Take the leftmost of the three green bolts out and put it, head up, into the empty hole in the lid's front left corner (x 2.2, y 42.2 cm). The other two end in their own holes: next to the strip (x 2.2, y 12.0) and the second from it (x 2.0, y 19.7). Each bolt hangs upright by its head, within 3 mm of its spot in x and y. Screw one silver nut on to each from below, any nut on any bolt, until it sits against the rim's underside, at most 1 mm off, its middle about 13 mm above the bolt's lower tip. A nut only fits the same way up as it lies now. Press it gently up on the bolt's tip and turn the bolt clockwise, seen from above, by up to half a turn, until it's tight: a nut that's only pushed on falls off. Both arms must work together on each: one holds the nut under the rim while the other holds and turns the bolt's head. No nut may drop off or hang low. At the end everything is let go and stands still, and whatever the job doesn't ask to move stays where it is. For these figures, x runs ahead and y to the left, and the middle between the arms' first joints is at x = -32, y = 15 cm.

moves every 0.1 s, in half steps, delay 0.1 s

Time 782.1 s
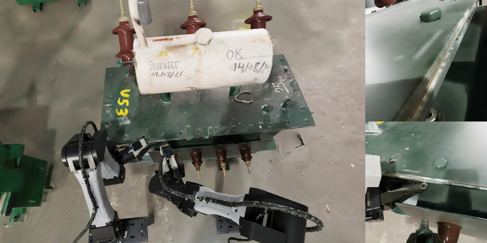C568 R478698296468551580595514528015 L467718316583515554551518416019

L492502488
L491502490
L491502490
L491502490
L491502490
L491502490
L491502490
L491502490
L492502491
L495502491
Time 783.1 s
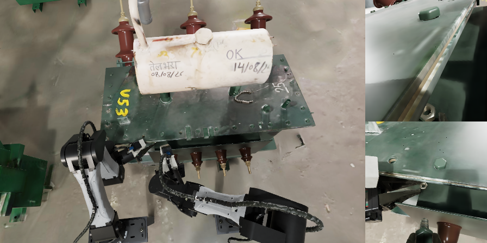C568 R478698296468551580595514528015 L466719315583515553551518416019

L493502493
L495502491
L495502494
L493502493
L493502493
L493502493
L495502494
L495502494
L496502493
L497500494
L497502494
L496500496
L492502491499498501500
L486502488
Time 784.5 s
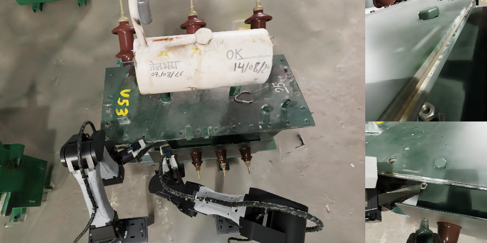C568 R478698296468551580595514528015 L466719315584514553550517415019

L481500488
L483500491499496501500
L485494492503498503500
L485486495510498505500
L480484493513498505500
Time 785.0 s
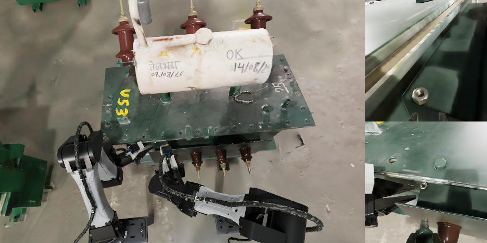C568 R478698296468551580595514528015 L464721312583517554552514416019

L482480498514498503500
L483478499515500505500
L485476498515500505500
L483476494517500506500
L482474495520500507500
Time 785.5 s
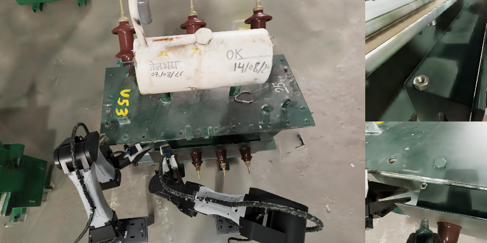C568 R478698296468551580595514528015 L461722311581519556553516417019

L482472495522500510500
L485472498522500510500
L483472496525502512500
L483472496528502515500
L486470499525502512500
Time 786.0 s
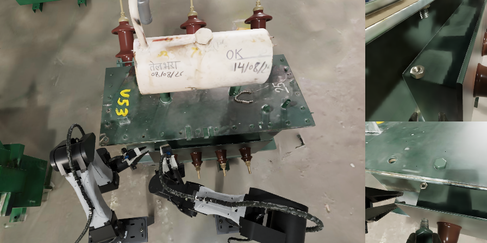C568 R478698296468551580595514528015 L459723308579520558553523419019

L489470499525502512500
L490472498526504514500
L487472498530504516500
L485472498532504517500
L487474498532504517500
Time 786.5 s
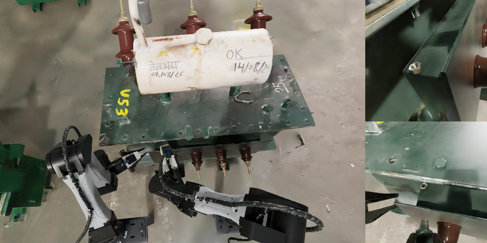C568 R478698296468551580595514528015 L457723307578521559551534421019

L489474497532504517500
L492474497533506519500
L492474500534506520500
L492472500534506520500
L492472500534506520500
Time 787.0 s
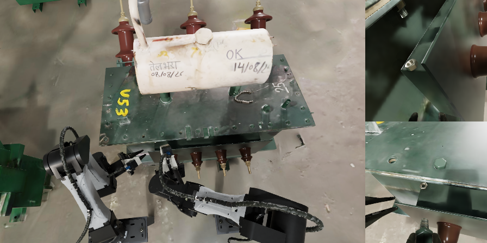C568 R478698296468551580595514528015 L456724305577521560545548424019

L492474500534506520506
L493474501534506520506
L493474501536506521500
L493474501536506521500
L493474504537506523500
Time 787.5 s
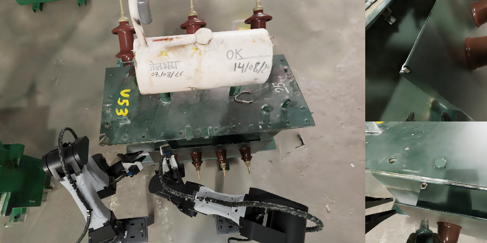C568 R478698296468551580595514528015 L456724303577522560536562430024

L491472508539508522500
L492474510540508523500
L492474512540508523500
L494474514540508523500
L494474514540508523500
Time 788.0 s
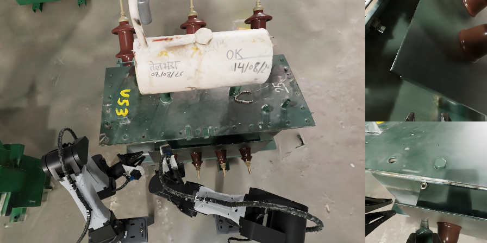C568 R478698296468551580595514528015 L455724302577522559525575439024

L495474515540510523500
L496476517541510525500
L499476520541510525500
L502478523541512525500
L503480524540510523500
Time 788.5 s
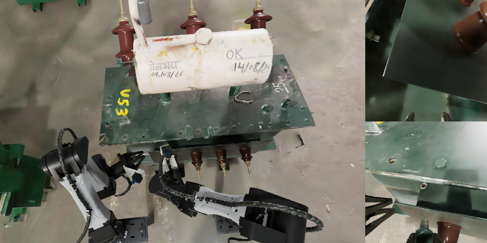C568 R478698296468551580595514528015 L455725303578522559513587452024

L507480526536510521500
L510484523533510519500
L509486522529508517500
L507488523523506514500
L508490520518504511500
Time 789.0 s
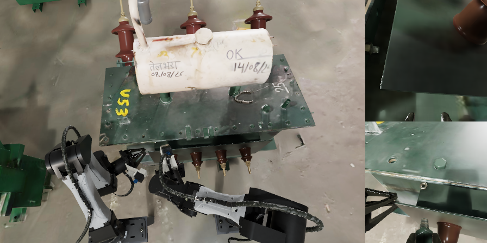C568 R478698296468551580595514528015 L456724307579521557500594466024

L509490522517504509500
L506490519514502506500
L506490519511500506500
L508490517510500505500
L510490520508500503500
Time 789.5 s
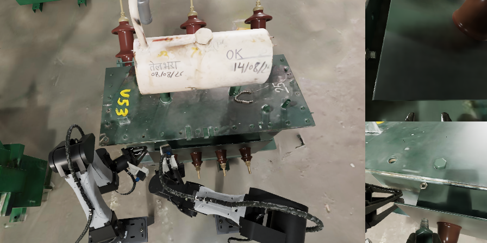C568 R478698296468551580595514528015 L458725309580521556496596471024

L506488519508500503500
L502488514506498500500
L499488511
L498488510
L500488508
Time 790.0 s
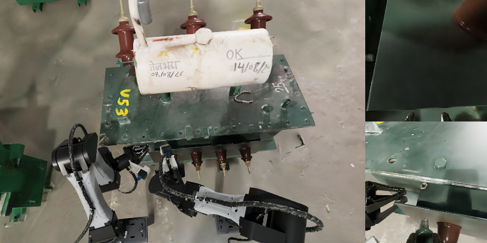C568 R478698296468551580595514528015 L459725310580521556494596473024

L500488508
L500488508
L500488508
L500488508
L500488508
L500488508
L500488508
L500488508
L500492506
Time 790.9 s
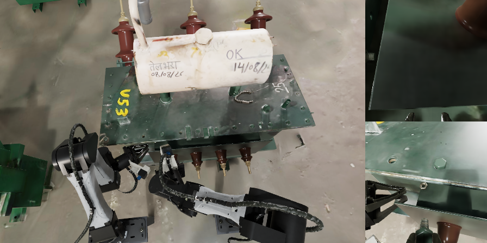C568 R478698296468551580595514528015 L459724311580520557495596473024

L498494504
L500494503
L500496503
L500496503
L500496503
L499496501
L499496501
L499496501
L499496501
L499496501
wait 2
L504496504
L509496510
L509496510
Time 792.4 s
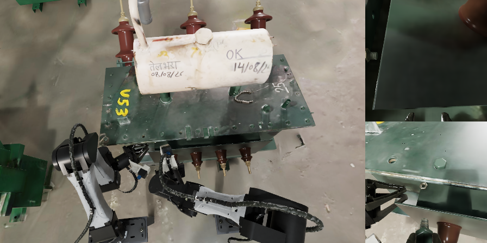C568 R478698296468551580595514528015 L459724311580520557495596474024

L509496513
L509498513
L508498512
L509498510
L509500510500500500500
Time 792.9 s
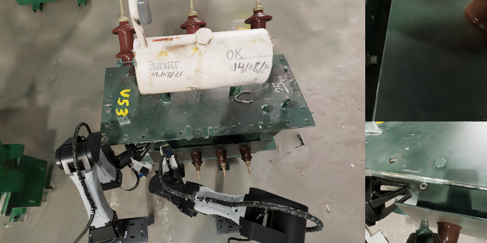C568 R478698296468551580595514528015 L461723313580520557494596474024

L511500512
L509500513
L508502509
L505502506499500501500
L504502504
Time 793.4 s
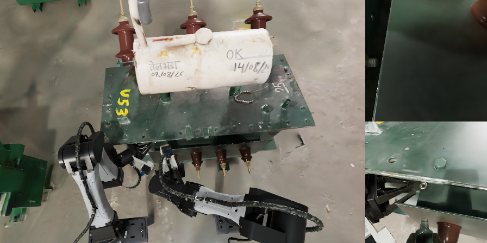C568 R478698296468551580595514528015 L463723315580520556494597475024

L503502503
hold
hold
hold
hold
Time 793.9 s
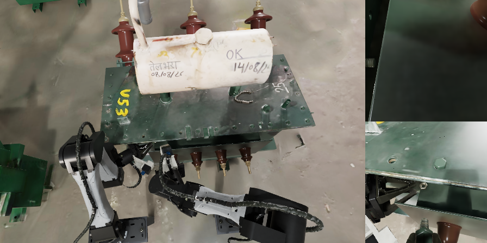C568 R478698296468551580595514528015 L463723315580520556494596474024

hold
hold
hold
hold
L503496503
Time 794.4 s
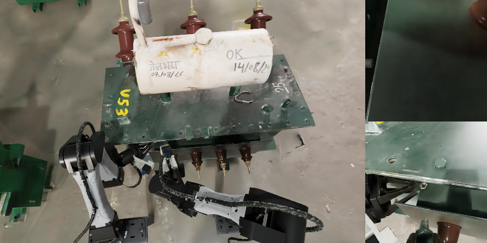C568 R478698296468551580595514528015 L463724315580521556494596473024

L504496504500502497500
L504498504
L505498506
L507498502
L508500500
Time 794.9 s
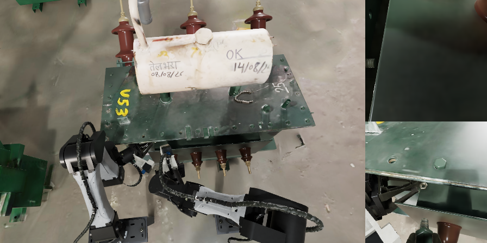C568 R478698296468551580595514528015 L464723317581520556493597475024

L507500502
L504500504
L503498503
L504498502
L504498499
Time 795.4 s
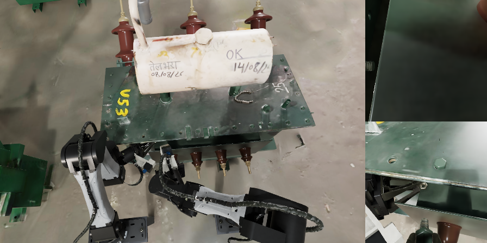C568 R478698296468551580595514528015 L465723317580520556494596474024

L504498499
L504498499
L504498499
L504498499
L504498499
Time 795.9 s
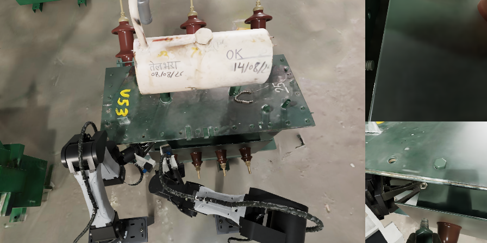C568 R478698296468551580595514528015 L464723317580520556494596473024

L504498499
L500500500500500500500
hold
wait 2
L501500499500500500491
L501500499500502500491
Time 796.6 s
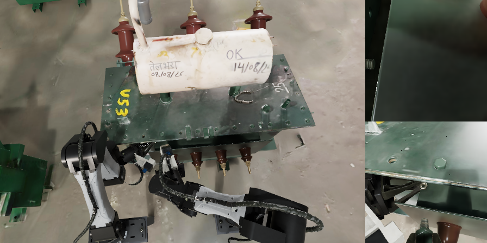C568 R478698296468551580595514528015 L464723318580520557495596473023

L501500499501502499494
hold
L503500497
L504500496
L504502496
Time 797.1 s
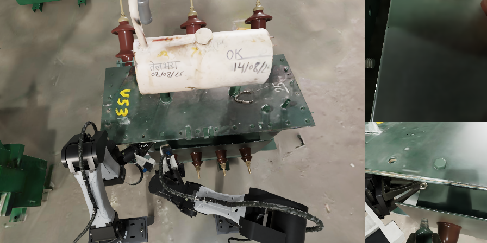C568 R478698296468551580595514528015 L464723318580520557495596473016

L504500496
L504500496
L504500496
L504502496
L504502496
L504500496
L504500496
L504500496
L504502496
L504502496
L504502496
L504500496
L504500496
L504502496
L504502496
R492498497503506497490 L503502497
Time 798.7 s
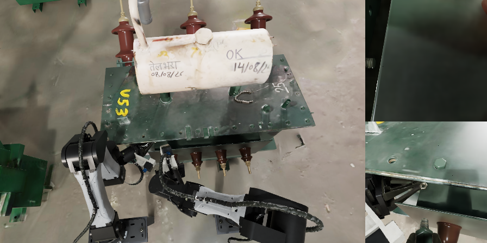C568 R478698296468551580595514528015 L464723318580520557495596473016

R482498492503510494490 L501500499500502500500
R472496490506514492490
R468496491506516492490
R475500493508518490490
R480502493506520489490
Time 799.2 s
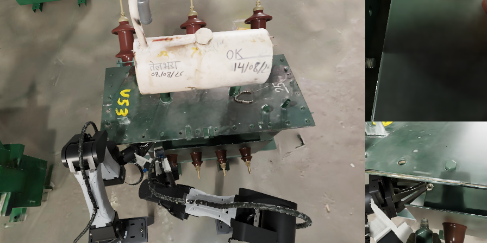C568 R473697294473550582596511525015 L464723318580520557495596473016

R483502494506520489490
R487502495506518489490
R493504495505516490490
R496506496505514490490
R496506496505514490490
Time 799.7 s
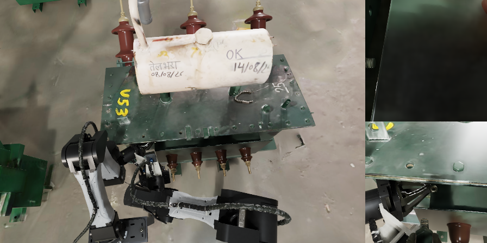C568 R468696293482548586598507516015 L464723318580520557495596473016

R493504495506512489490
R493504495505512490490
R499506499503508492490
R504506499505506493490
R507508499503504494490
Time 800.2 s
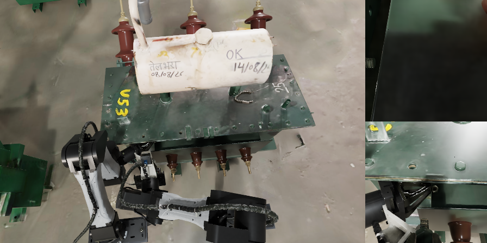C568 R466695292488547587599504511015 L464723318580520557495596473016

R504508499503504494490
R503508500503502494490
R501508499503502494490
R501508499503502494490
R501508499503502494490
R501508499502502493490
R501508499502500493490
R500508500503500494490
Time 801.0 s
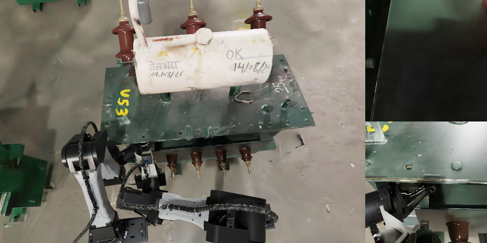C568 R467695292489547588599504510015 L464723318580520557495596473016

R499506499
R499506499
R499508499
R499508499
R499508499
R499508499
R499508499
R500506500
hold
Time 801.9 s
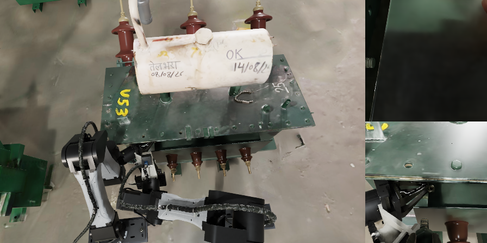C568 R467696292490547588599502510015 L464723318580520557495596474016

hold
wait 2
L500502497
L500500497500500500495
L500500497500500500495
hold
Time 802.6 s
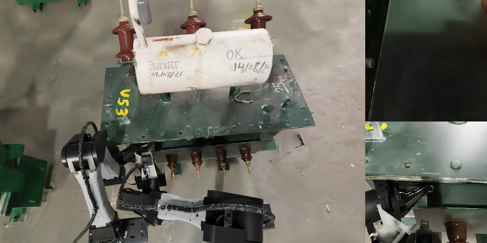C568 R467696292490546588599502510015 L464723318580520557495596473013

hold
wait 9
L500500497500500500495
L500500497500500500495
hold
hold
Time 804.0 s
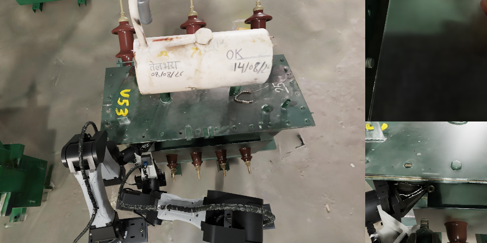C568 R467696292490546588599502510015 L464723318579520557495596473007

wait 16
L499500499
L497500497
L497500497
L496500496
L494500497
L494500497
L494500497
L494500497
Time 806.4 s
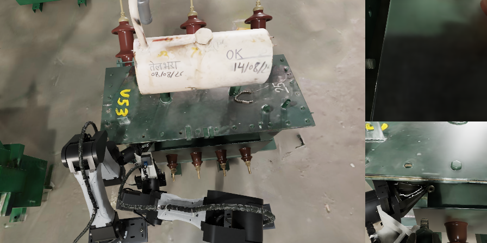C568 R467696292490546588599502510015 L464723318580520557494596474007

L494500497
L494500500
L494502500
L493502501
L493502501
L494502500
L494502500
L494502500
L493502501
L493502501
L494502503
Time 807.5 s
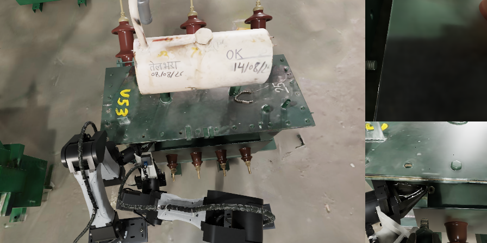C568 R467696292490546588599502510015 L464723317580519556494597475007

L494502503
L494502503
L494502503
L494502503
L494502503
L494502503
L493502504
L494502503
L494502503
L496502501
L494502503
L494502503
L496502504
L497502503
L496502501
L496502501
L496502501
L496502501
L494502503
L496502504
L496502504
L496502501
L496502501
L494502500
L494502500500500500500
L494502500
L494502500
L494504500
L491504502
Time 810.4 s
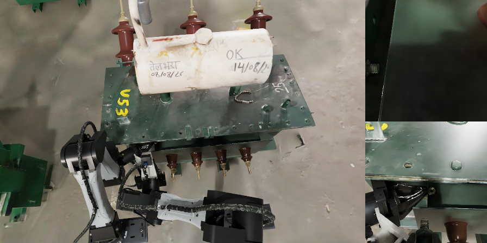C568 R467696292490546588599502510015 L465722316582519554495597475007

L490506507497494503500
L490506507497494503500
L488506508497492503500
L488506508497492503500
L488504508497492503500
L487504509497492503500
L487504509499492501500
L488504511499492501500
L487504509497492503500
L487504509497492503500
L487506509497492503500
L488504508497492503500
L488506508497492503500
L487504509497492503500
L488504511499492501500
L488504511497492503500
L487504509497492503500
L487506509497492503500
L487504509497492503500
L488504508497492503500
L488504508497492503500
L487504509497492503500
L488504511499492501500
L488504511499492501500
L487504509497492503500
L487504509497492503500
L487504509497492503500
L487504509497492503500
L487504509497492503500
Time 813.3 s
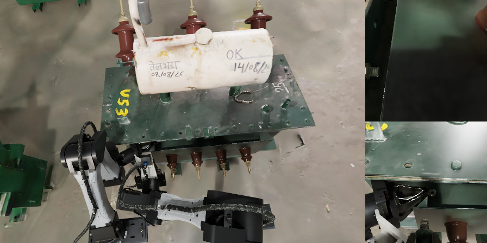C568 R467696292490546588599502510015 L465722315583518553495597475007

L490504509499492501500
L491504508500494503500
L494504508
L495502507
L495502507
